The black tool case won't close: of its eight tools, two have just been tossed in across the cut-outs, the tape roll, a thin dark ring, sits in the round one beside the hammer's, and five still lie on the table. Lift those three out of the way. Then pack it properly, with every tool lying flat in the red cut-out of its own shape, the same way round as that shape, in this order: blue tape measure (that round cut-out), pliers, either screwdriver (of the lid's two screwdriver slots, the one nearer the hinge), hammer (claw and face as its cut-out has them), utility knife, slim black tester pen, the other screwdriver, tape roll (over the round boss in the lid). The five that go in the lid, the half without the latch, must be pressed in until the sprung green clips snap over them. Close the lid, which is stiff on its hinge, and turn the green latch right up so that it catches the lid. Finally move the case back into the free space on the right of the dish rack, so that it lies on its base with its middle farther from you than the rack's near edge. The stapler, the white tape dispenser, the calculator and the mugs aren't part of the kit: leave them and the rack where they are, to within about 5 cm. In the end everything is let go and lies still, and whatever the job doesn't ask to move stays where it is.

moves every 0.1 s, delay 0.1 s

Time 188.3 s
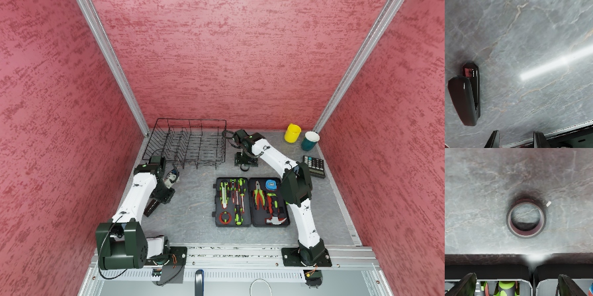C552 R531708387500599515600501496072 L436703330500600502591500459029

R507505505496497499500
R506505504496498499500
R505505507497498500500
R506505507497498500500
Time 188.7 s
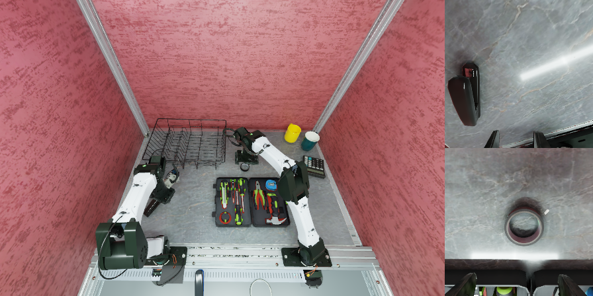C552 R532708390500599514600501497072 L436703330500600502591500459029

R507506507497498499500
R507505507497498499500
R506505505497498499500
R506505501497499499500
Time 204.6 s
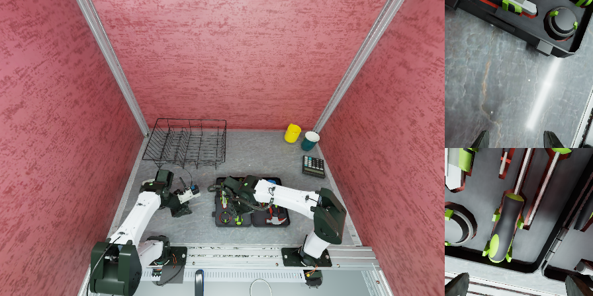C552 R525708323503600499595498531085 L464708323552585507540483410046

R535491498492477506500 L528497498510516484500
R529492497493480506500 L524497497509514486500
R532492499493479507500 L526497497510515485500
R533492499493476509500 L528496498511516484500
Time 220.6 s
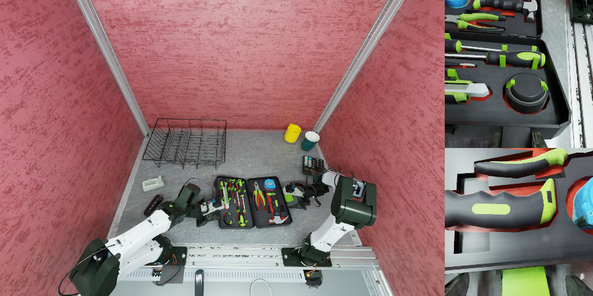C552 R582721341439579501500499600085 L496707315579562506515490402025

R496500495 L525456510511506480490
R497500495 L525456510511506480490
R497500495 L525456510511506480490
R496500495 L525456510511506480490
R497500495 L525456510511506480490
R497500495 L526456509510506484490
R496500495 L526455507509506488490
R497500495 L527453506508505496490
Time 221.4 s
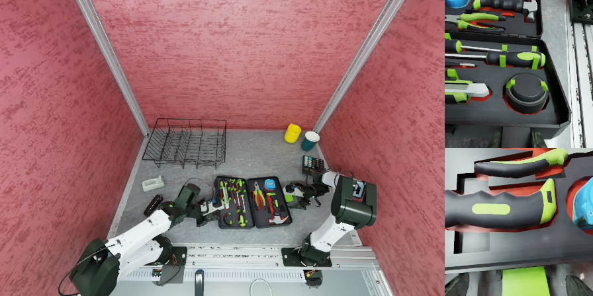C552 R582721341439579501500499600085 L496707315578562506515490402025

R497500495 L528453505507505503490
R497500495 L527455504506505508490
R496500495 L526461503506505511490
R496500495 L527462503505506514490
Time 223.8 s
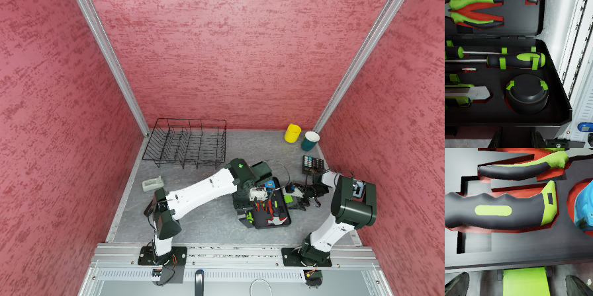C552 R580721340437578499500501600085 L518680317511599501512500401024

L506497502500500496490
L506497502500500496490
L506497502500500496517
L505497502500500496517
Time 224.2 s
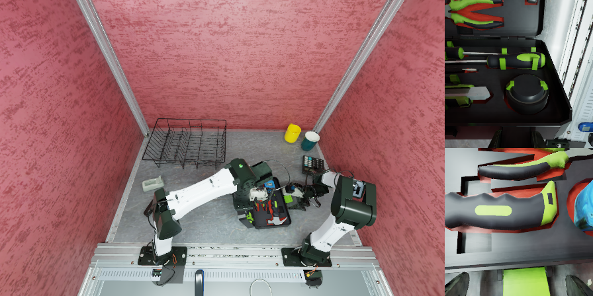C552 R580721340437578499500501600085 L519680317512599501511500401026

R501501501 L501499501500498499513
R503502503 L483507497497496507500
R504502504502500497500 L477509496497496510500
R504502504502500497500 L477509495497496510500
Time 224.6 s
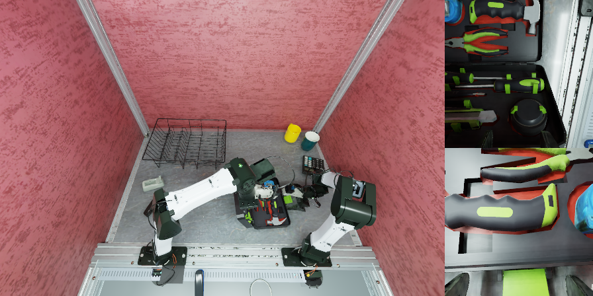C552 R580721339436577499501502600085 L526678318523597503508501400040

R504502504502500497500 L472501495497496506500
R504502504502500497500 L469492498498496500500
R504502504502500497500 L467490502499497490500
R504502504502500498500 L469492504500498482500
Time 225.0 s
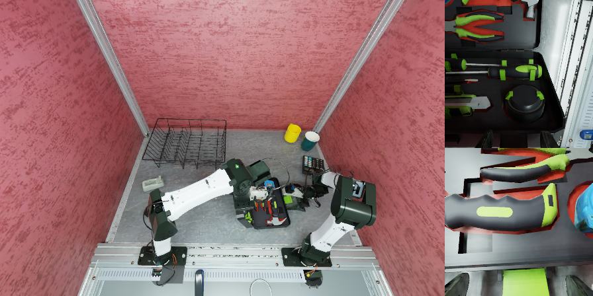C552 R580721339436577499501503600085 L517678317521598501512499401040

R504502504502499498500 L475501505501500477500
R504501503502499498500 L484505508502502474500
R503501503502499498500 L494509511504503472500
R503501503 L500509513505503471500
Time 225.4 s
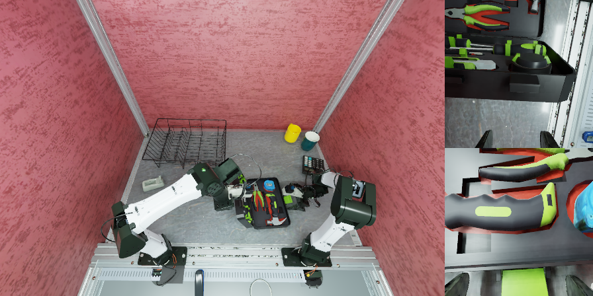C552 R580721339437577499501502600085 L505680318538593502516496401040

R504501502 L509509515506504470500
R503501501 L515507517507504470500
R503501501 L523508519507505469500
R503501501 L527508519508505469500
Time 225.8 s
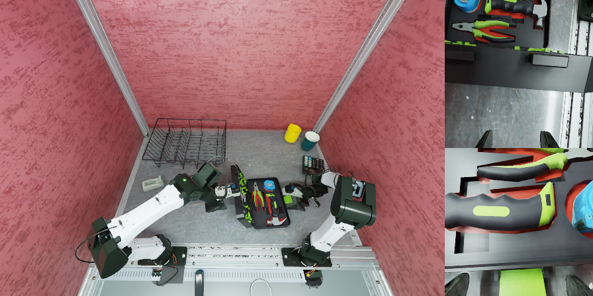C552 R580721340437577499501502600085 L503688321561579506516494401040

R503501500 L530504519508505470500
R503500500 L531498519509505472500
R502500501 L534486517508504476500
L535480514507504482500
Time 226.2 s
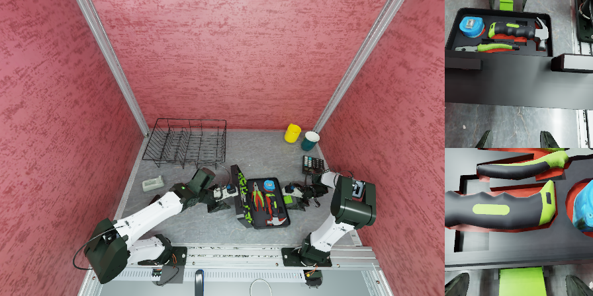C552 R580721340437578499501502600085 L508693324576565507513495401040

L536478510504503488500
L536478507502502493500
L542473508502501494500
L548466512504500493500
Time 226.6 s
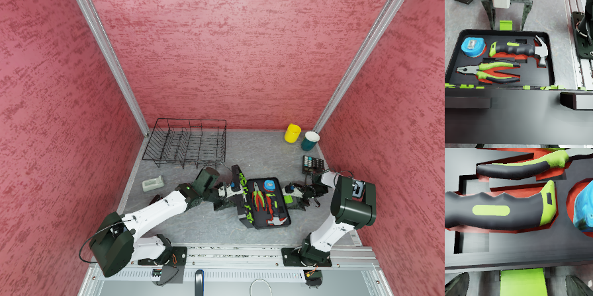C552 R581721340439579499500501600085 L517691326580559505510495401040

R498499499 L552466513504500493500
R498499499 L553469514504499493500
R498499499 L554473514504499493500
L551476513504499493500
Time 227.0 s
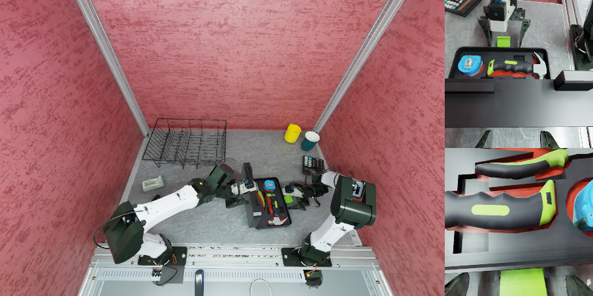C552 R581721340439579499500501600085 L530686327580560504510494401040

L541479512504499492500
L537482512505499492500
L534485511505499493500
L534487511504499494500
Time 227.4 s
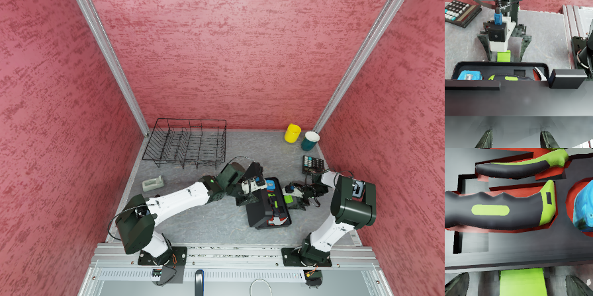C552 R581721340439579499500501600085 L538684328581558505510495401040

L531489510504499494500
L524490509504499494500
L521491508503500495500
L520493508503500496500
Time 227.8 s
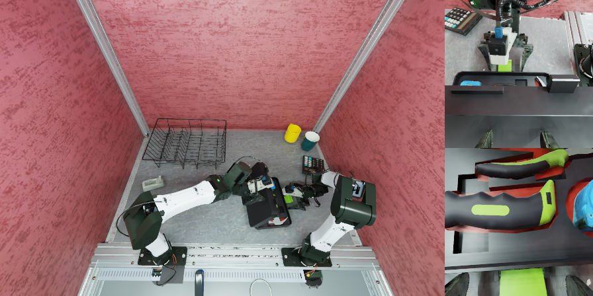C552 R581721340439579499500501600085 L543684329582557506510496401040

L521493508503500496500
L521496507503500496500
L520497506502500496500
L519496506502500496500
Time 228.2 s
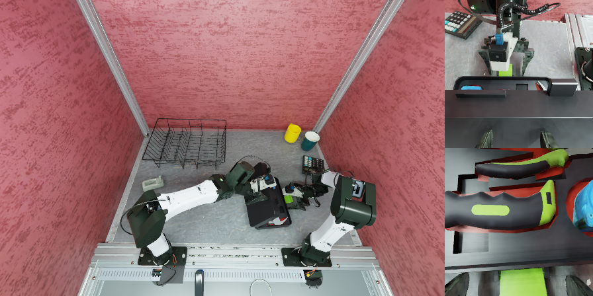C552 R581721340439579499500501600085 L546684329582557506510496401040

L516495506502499497500
L513495506502499497500
L512495505502499497500
L511496506502500497500
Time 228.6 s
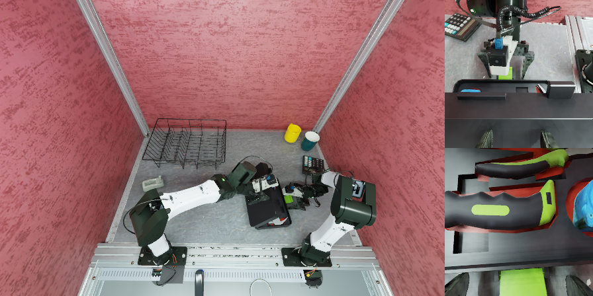C552 R581721340439579499500501600085 L548683329583556506510496401040

L511497506502500497500
L509497505502500498500
L506498503
L503498501
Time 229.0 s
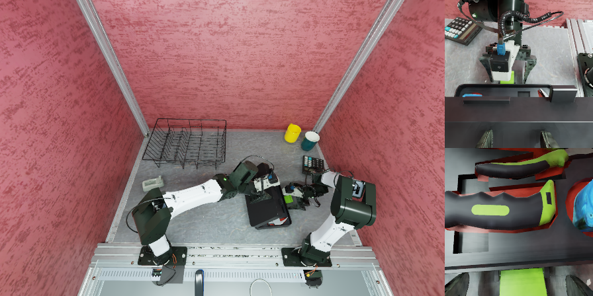C552 R581721340439579499500501600085 L550683331583555507510497401040

hold
hold
hold
hold
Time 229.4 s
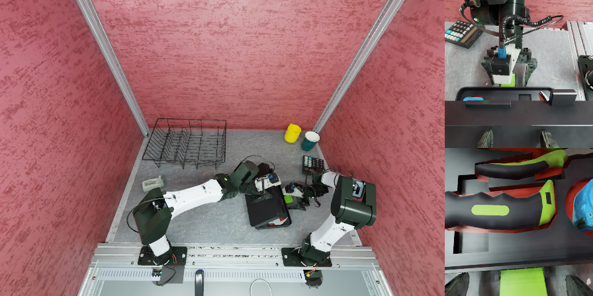C552 R581721340438579500500501600085 L551682331584554507510498401040

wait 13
R504489501500497497500 L488494500
R508478503500494495500 L477487500500499500500
R509466506500492493500 L463485499499495502540
R511462509501491491500 L452482498498492504540
R512466508502491489500 L450487497497491505521
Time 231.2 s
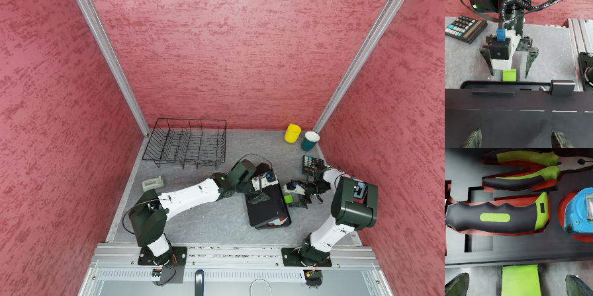C552 R580714341437578498499502600085 L546680331583556509512497401069

R508468508501492490462 L451498498496489508500
R505467509500493490462 L451509498494488511500
R502465513501494490480 L450514498493486513500
R505476510501496490500 L461511498494489510500
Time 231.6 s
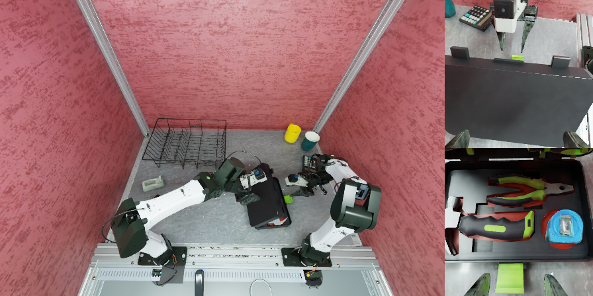C552 R579701345438578495494501600048 L533676331578560516522497402080

R504476509500497491500 L460510498494489509500
R502473511500498491500 L458510498494488510500
R500466516501498491500 L451511498494486511500
R502477514501498491500 L461508497495489509500
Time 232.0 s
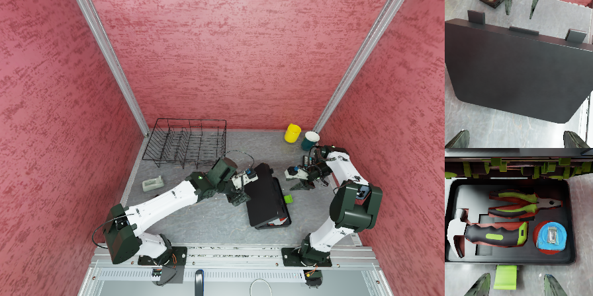C552 R576690347439579494492501600048 L523678331570568521532495405080

R498481512500499490500 L460509497495489509500
R493482514498499488500 L457511497494488510500
R488477519499498487500 L451511497494486511500
R496486518500499487500 L460509496495489509500
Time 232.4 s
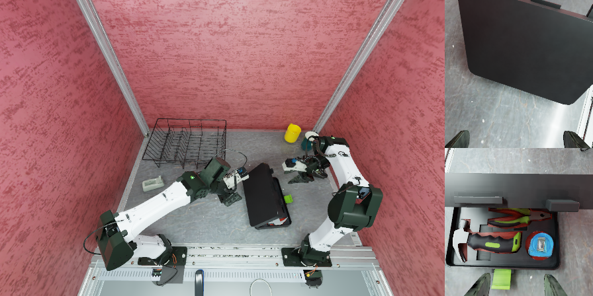C552 R569678352441580495490499599048 L511678332561575526544495410080

R493493513498500484500 L459510495495489510500
R488497509496501481500 L455514495494488511500
R481494512497501479500 L450514496494486512500
R486497512498502480500 L446515495494485512500
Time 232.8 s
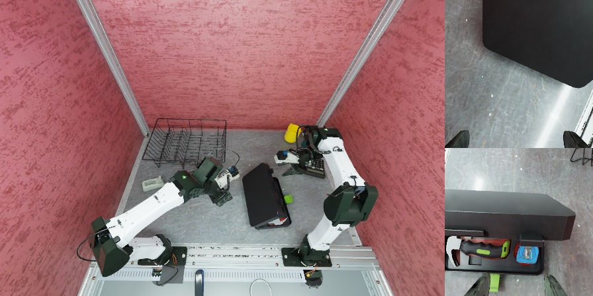C552 R562673355445584495488498599048 L502679332553580528552496415080

R495502510498504481500 L445517494493485513500
R502507507498505482500 L446520493492486513500
R508509506498504484500 L446522492492486514500
R512509506499503487500 L446523491491486513500
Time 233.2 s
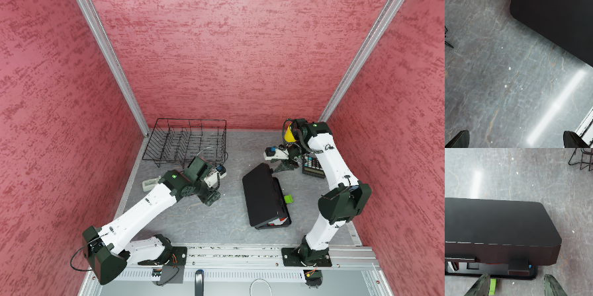C552 R554670356453588495489500599048 L487682333538587531566498424080

R515509508500502488500 L446523490491487513500
R514509508500501489500 L447523491490488512500
R514509508500501489500 L448524490490489512500
R514508507501501490500 L449525489489490512500
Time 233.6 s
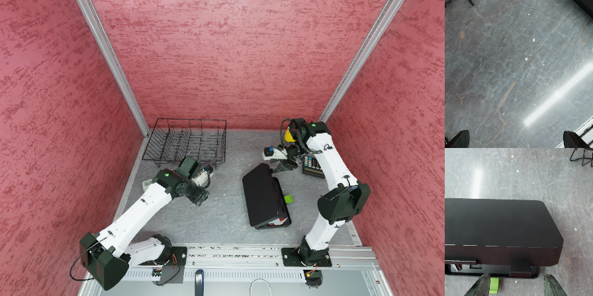C552 R554670357454589495491501600048 L474687333525592529575500434080

R513508505500500491500 L463520488492494509500
R511506502500500492500 L463520487491494508500
R508504502500500494500 L461521488490494507500
R506502499500500496500 L453524488488491508500
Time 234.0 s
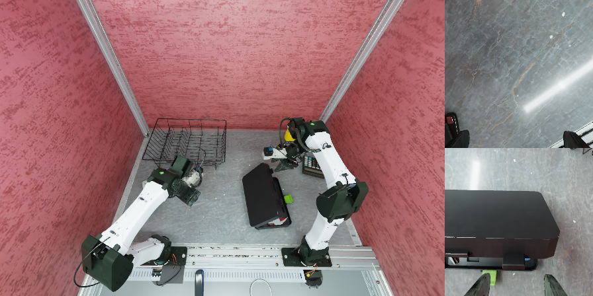C552 R556672359460591496491501600048 L462692333515596524582502442080

R503501498 L465520487489494506500
R501500497 L468521486488496505500
R500499497 L469520487488496504500
R499499497 L467521487488495504500
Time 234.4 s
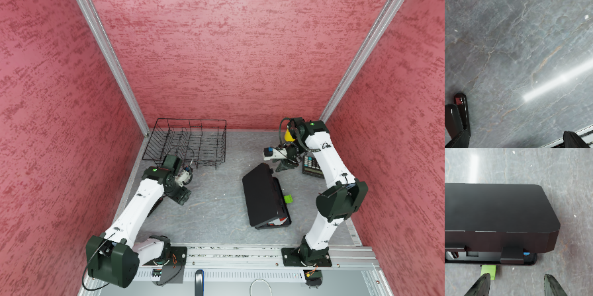C552 R557673359463593496491500600048 L451696333507598518587503451080

R499499497 L472519486488497504500
R499499497 L478516485490498503500
R499499497 L486512486492500502500
R499499497 L488511486492500501500
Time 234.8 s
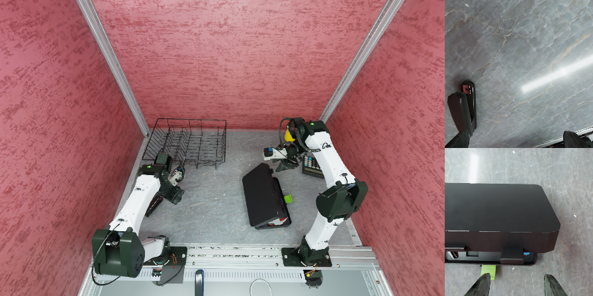C552 R557673359463593496491500600048 L442699334503599512590502456080

R499499497 L489511486492499501500
R499499497 L488511486492498501500
R499499497 L489510487493499501500
R499499497 L490510486493499501500
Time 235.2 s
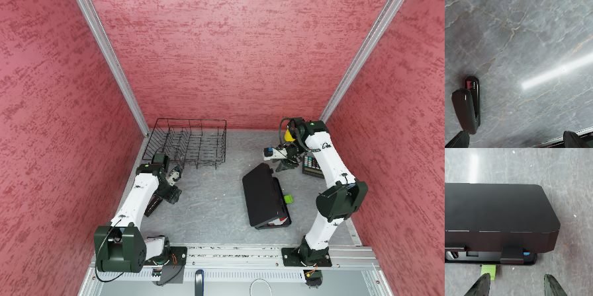C552 R557673359463593496491500600048 L440701334503600509591502458080

R499499497 L489510486493499501500
R499499497 L490510486493499500500
R499499498 L493509486494499500500
R499499498 L496508486494500500500
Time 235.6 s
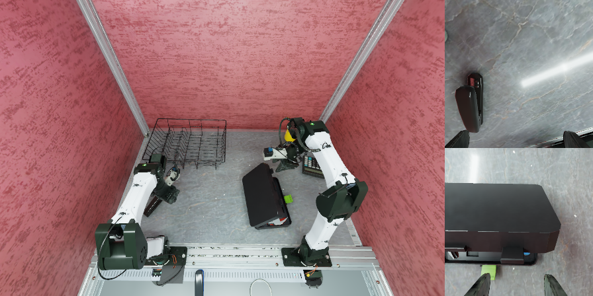C552 R557673359463593496491501600048 L437702334502600507591501459080

R499499498 L498507486495500500500
R500499498 L498507487495500500500
R500499498 L498507487495500500500
R500499498 L498507487495500500500
R500499498 L499505488495500500500
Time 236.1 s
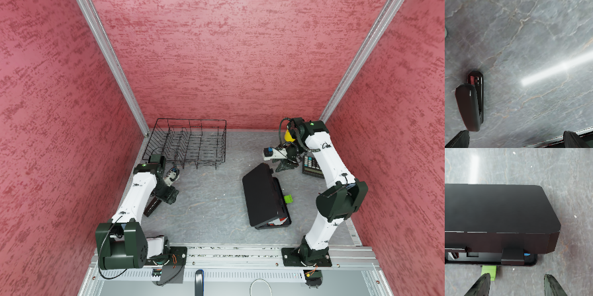C552 R557672359462593496491500600048 L437703332502600505591501459080

L500503492497500500500
L500501495
L500500497
hold
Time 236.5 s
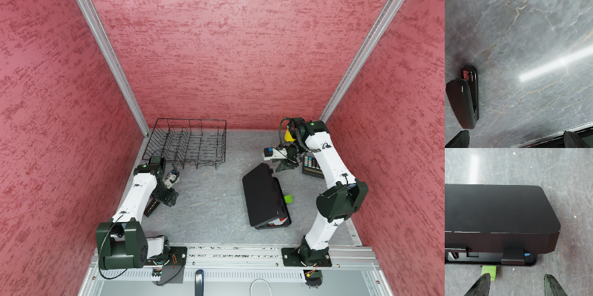C552 R557672359462592496491500600048 L436704330502600502591499459080

hold
hold
hold
hold
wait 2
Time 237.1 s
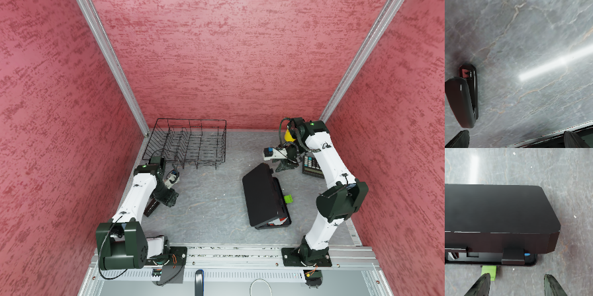C552 R557672359462592496491500600048 L436704330502600502591499459080

hold
hold
R499506497
R497511496
R496513497
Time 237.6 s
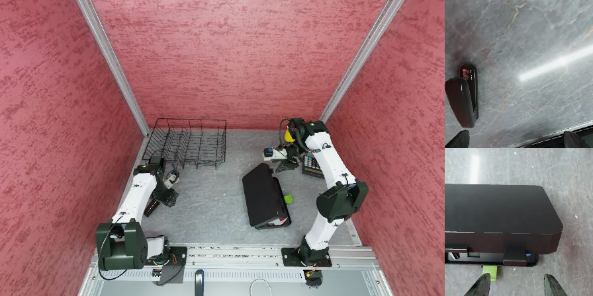C552 R557674357463592494491503600048 L436704330502600502591499459080

R496510504
R495508511505501501500
R495508515507501501500
R494509517508500502500
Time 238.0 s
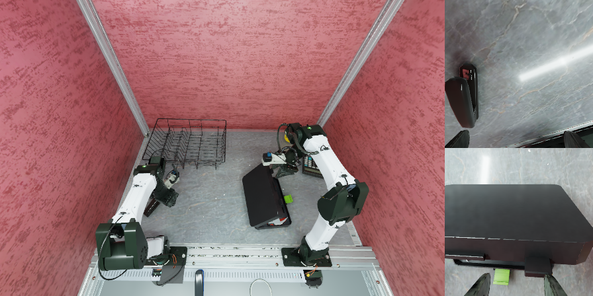C552 R557676353463592489491508599048 L436704330502600502591499459080

R492511519508500502500
R491513521508500502500
R492513522508500501500
R492512522508499501500
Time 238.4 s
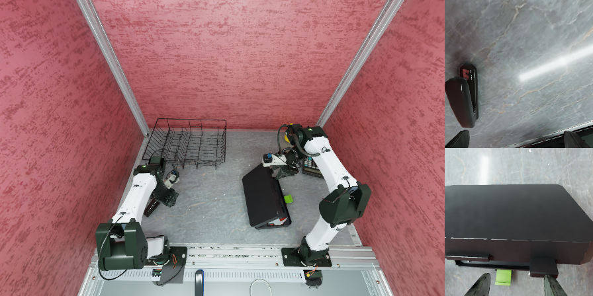C552 R557676352463592490492508599048 L436704330502600502591499459080

R492512522507499501500
R492512522507499501500
R492512522507499501500
R492512522507499501500
R492512522507499501500
R492512522507499501500
R495507524507499501514
R498501525507499501514
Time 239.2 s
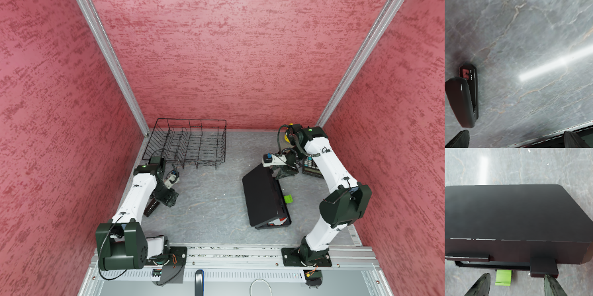C552 R557676352463592490493508599050 L436704330502600502591499459080

R500497528508499501508
R501493531509500502500
R502496525508500501500
R501501519505499501500
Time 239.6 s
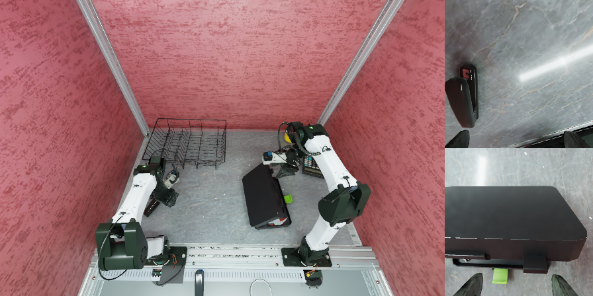C552 R556673354462592493492504600061 L436704330502600502591499459080

R502505516503499500500
R502505515
R500509514
R498512513
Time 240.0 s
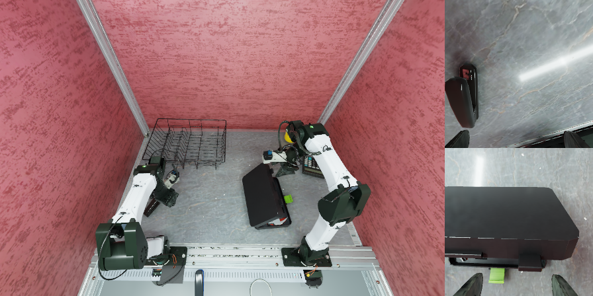C552 R556673355462592493491504600061 L436704330502600502591499459080

R497512513
R496513513503500501500
R496513515505500501500
R496513516505500501500
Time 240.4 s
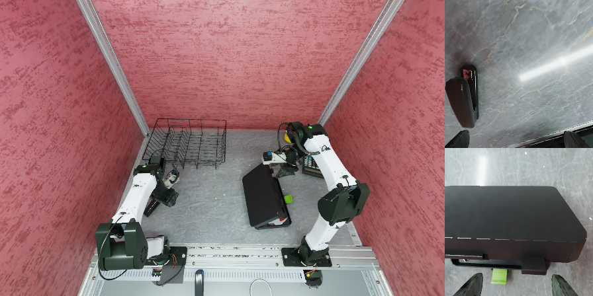C552 R556675354463592491491507599061 L436703330502600502591499459080

R494512518507500501500
R493512518508500501500
R492513518508500501500
R493513518508500501500
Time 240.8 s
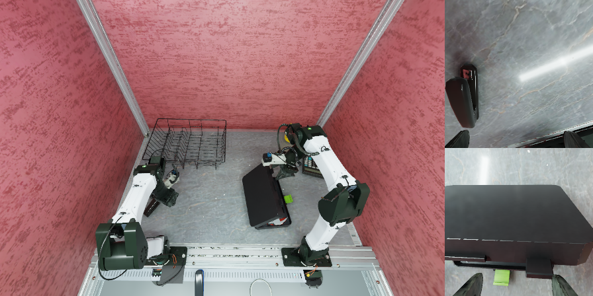C552 R557676353463592490492507599061 L436703330502600502591499459080

R493512518507500501500
R493512518506499501500
R492512518506499501500
R492512518506499501500
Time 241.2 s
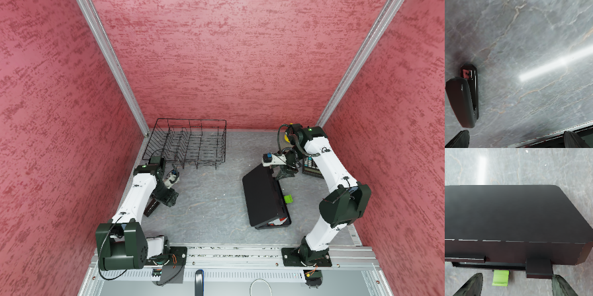C552 R557676353463592491492506600061 L436703330502600502591499459080

R493512518506499501500
R493512518506499501500
R493512518506499501500
R493510521506499501518
R493508523506499501518
R494507528507499501510
R494506535509500501500
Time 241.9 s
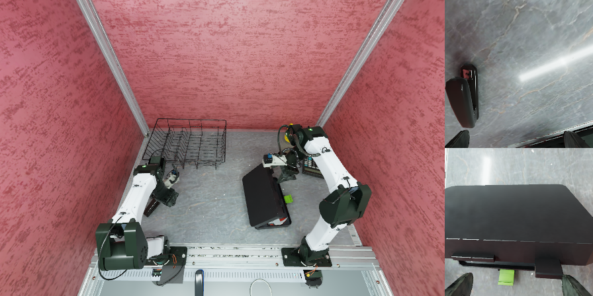C552 R557676351463592488492509599078 L436703330502600502591499459080

R495506535510500502500
R496503531511500502500
R496502527511500502500
R496501527511500502500
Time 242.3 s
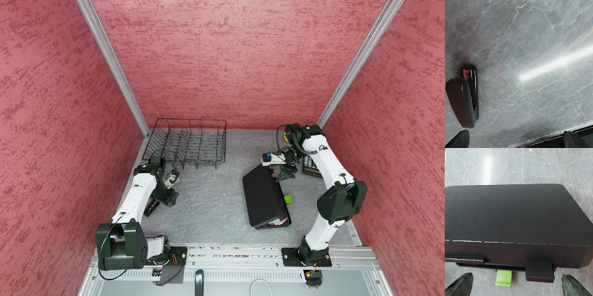C552 R556677353463592487492511599078 L436703330502600502591499459080

R496502527511500502500
R496502527511500502500
R496502526510500502500
R496502526510500502500
R496502524510500502500
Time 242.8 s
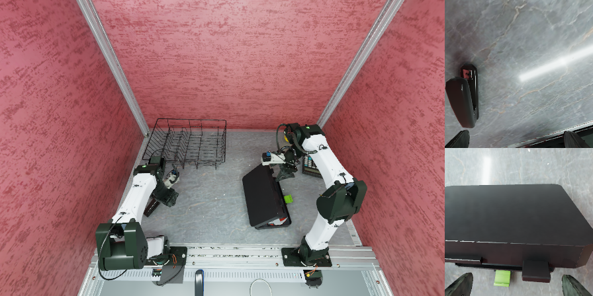C552 R556677355463592488492510599078 L436703330502600502591499459080

R496501520510500501500
R497500516508500501500
R498500511506500501500
R500500507503500500500
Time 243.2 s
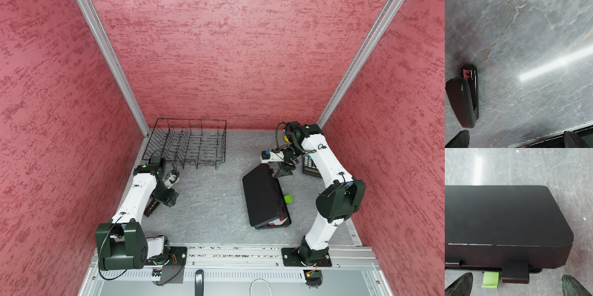C552 R556678359462592494492503600078 L436703330502600502591499459080

R500500503
hold
hold
hold
